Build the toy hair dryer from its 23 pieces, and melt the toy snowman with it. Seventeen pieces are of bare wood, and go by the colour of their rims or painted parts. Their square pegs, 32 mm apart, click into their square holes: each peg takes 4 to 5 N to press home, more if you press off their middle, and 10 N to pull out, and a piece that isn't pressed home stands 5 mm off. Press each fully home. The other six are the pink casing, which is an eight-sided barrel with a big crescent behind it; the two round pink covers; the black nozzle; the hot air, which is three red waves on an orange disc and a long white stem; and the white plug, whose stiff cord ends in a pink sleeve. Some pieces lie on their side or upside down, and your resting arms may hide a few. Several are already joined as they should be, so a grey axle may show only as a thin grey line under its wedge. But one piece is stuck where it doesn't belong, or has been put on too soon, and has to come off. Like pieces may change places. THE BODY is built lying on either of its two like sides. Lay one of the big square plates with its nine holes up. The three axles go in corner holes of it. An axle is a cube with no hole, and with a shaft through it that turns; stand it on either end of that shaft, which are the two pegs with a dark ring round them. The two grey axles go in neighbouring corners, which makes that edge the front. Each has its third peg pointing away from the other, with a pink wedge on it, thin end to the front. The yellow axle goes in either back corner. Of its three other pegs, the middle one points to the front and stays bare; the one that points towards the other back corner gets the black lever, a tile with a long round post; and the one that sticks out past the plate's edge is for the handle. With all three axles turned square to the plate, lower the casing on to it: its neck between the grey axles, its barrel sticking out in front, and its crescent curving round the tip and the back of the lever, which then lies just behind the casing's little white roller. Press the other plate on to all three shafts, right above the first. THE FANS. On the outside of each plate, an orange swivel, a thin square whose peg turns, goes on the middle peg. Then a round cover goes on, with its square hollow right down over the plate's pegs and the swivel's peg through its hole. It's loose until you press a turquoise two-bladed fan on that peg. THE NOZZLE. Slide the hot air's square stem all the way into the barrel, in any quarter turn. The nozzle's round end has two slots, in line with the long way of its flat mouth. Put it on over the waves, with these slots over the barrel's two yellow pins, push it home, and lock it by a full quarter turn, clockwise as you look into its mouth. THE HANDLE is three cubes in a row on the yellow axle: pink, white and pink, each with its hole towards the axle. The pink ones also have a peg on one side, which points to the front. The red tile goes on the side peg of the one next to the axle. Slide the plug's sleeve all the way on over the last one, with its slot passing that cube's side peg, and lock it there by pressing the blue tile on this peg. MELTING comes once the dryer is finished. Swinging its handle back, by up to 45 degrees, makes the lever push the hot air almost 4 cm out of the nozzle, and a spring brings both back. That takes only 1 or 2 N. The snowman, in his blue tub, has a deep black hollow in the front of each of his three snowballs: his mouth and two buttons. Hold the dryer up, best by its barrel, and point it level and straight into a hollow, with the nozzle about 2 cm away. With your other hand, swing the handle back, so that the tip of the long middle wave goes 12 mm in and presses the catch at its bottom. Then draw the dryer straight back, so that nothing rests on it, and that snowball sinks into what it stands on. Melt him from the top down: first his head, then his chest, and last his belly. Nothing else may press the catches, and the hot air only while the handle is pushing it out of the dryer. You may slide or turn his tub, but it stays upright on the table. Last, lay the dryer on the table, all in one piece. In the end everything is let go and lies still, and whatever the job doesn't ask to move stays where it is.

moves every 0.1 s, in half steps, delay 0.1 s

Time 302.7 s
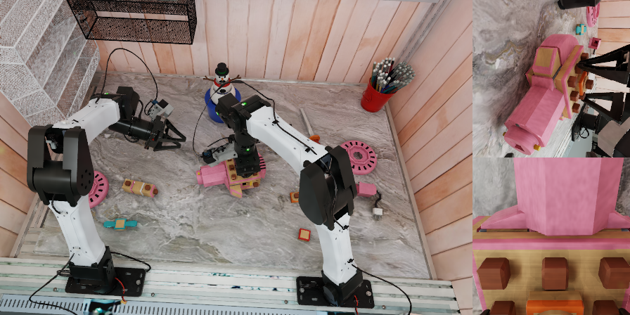C560 R507689354498600500479499598077 L463680369589545493544411492043

R502500502500500500514
R500500500500500500514
R500500498500498500511
R499496496
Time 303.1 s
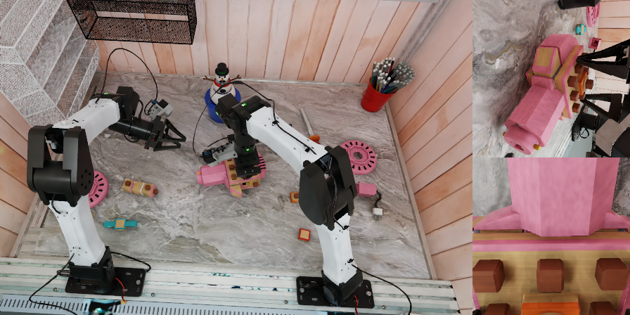C560 R507690355498600502479498598090 L463680369589545493544411492043

R499496496
R499496496
R499488496
R499478496502500502500
R500460498507500505500
R500442498510500508500
R500434498512500510500
R500430498512500510500
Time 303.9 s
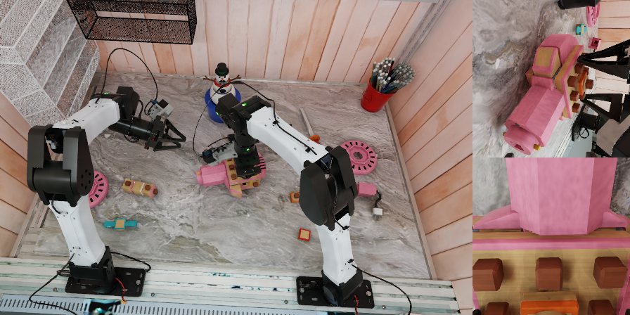C560 R507688355497600503479496598090 L463680369589545493544411492043

R499432496507498507500
R501436494503498504500
R511432494498506500500
R523434494494512499500
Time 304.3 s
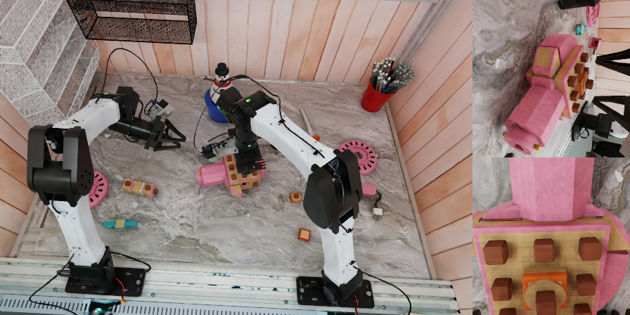C560 R507680356495600507480492598090 L463680369589545493544411492043

R556454494494534499500
R585480497492552499500
R622496501494578501500
R638484511503594506500
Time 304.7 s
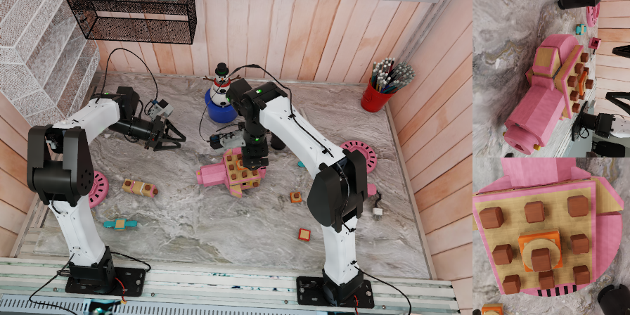C560 R515679356497600504497496600090 L463680369589545493544411492043

R643472520514604510500
R641470528518610511500
R639476531518610511500
R637482531516612511500
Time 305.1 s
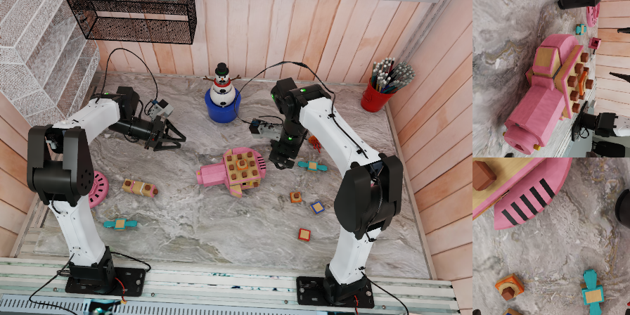C560 R544680359499600506555495584090 L463680369589545493544411492043

R639486531516612509500
R639484529518612509500
R639482529520610509500
R641480528520610509500
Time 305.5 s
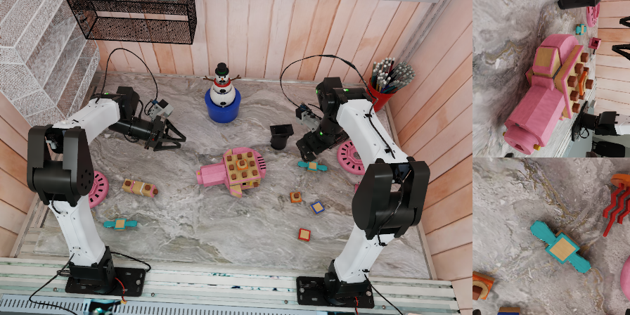C560 R568682362501600510592495539090 L463680369589545493544411492043

R643480530520610509500
R644482532519610507500
R628486535517600507500
R612490537517590505500
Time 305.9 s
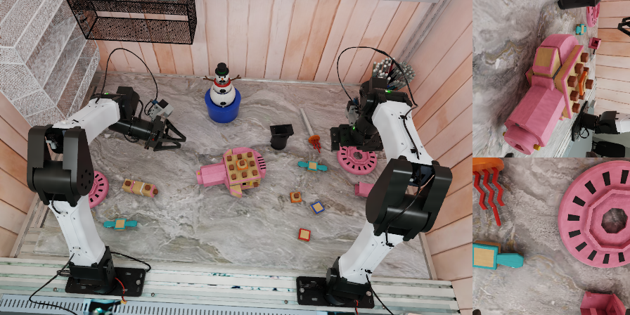C560 R589682364505599514599496490090 L463680369589545493544411492043

R580498531513566504500
R557504527513548502500
R533508525510528500500
R518510523508516499500
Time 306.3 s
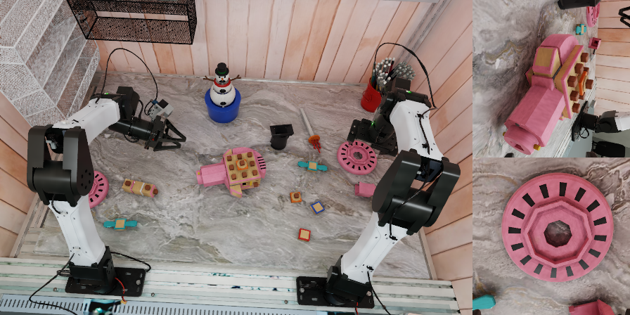C560 R602684367508598516590499457090 L463680369589545493544411492043

R511506518506508499500
R508502513504504499500
R507498507
R505496505
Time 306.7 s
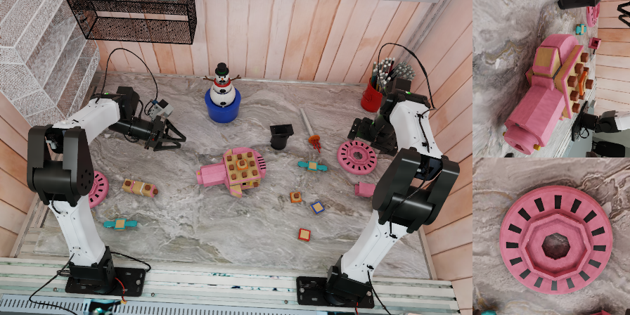C560 R603686369509598517588500453090 L463680369589545493544411492043

R505496505
R505498503
R505498503
R505496503
R505496505
R505494505
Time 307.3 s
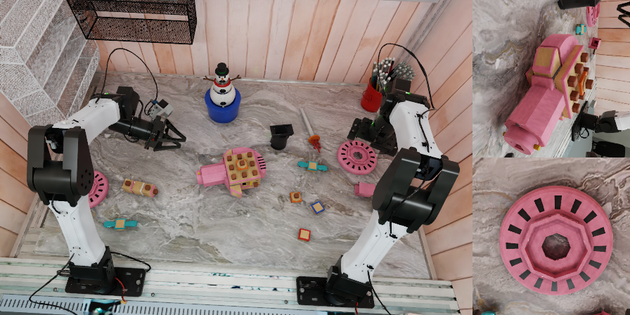C560 R603686369509598517588500453090 L463680369589545493544411492043

R505494505
R505494505
R505494505
R505494505
R505494505
R510516508502480498500
R512536512504458497500
R513554516504440497500
R508568513502428500500
R501566518502444500500
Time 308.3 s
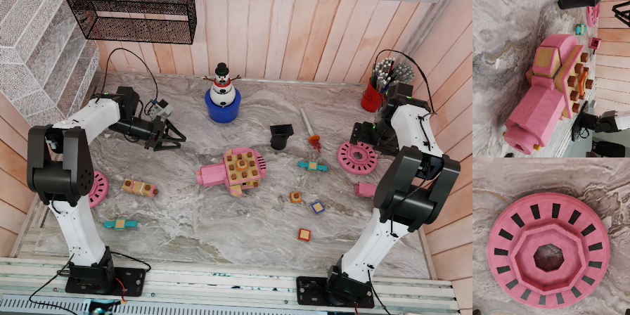C560 R606691370508598519594499467090 L463680369589545493544411492043

R496560521504460501500
R494554521504476501500
R494552521504484501500
R493538516504490501500
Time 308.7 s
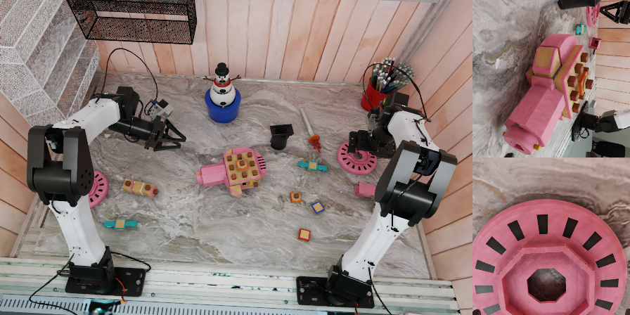C560 R607701372504598519599499483090 L463680369589545493544411492043

R492522510504492501500
R491508506504494501500
R489502506502494502500
R488502502500494502500
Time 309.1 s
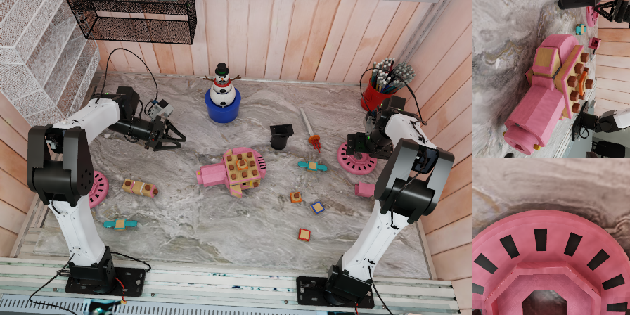C560 R608704373505598521599499484090 L463680369589545493544411492043

R488502500500494502500
R488502500500494502500
R490502500500494502500
R490502500500494502500
R490502500500494502500
R488502500500494502500
R488502500500494502500
R490502500500494502500
R492502499
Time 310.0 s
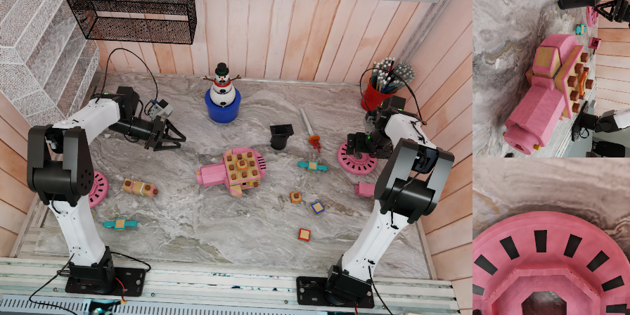C560 R608704373505598521599499485090 L463680369589545493544411492043

R492502499
R492502499
R486502500501494504500
R482502499501494506500
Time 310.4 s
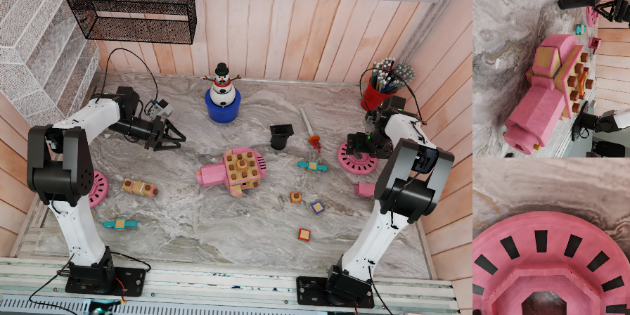C560 R608704373504598521599499485090 L463680369589545493544411492043

R486502498501494504500
R487502498
R492500501
R494498501500498500500
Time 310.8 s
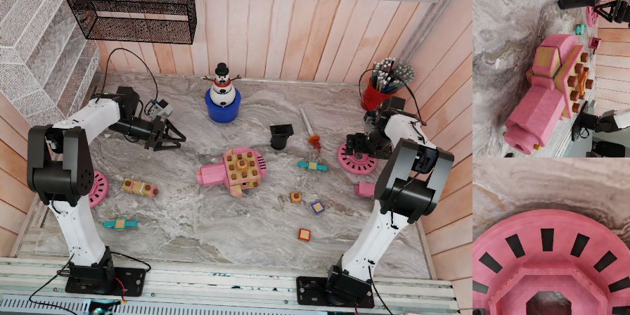C560 R607705373503598521599500486090 L463680369589545493544411492043

R494498501
R494498501
R496498501
R494498501
R496498501
R496498501
R496498501
R496498501
R496498501
R496498501
R496498501
R496498501
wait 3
